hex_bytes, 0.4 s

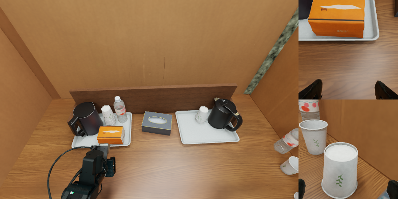R 660 734 52, 63 18 76, 77 -7 -63, 85. L -208 667 255, -2 70 71, 100 0 3, 54. Camera 820, -1 73 69, 100 2 0

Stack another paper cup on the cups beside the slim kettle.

82D80B86F7F68037E009980080080080080080061D
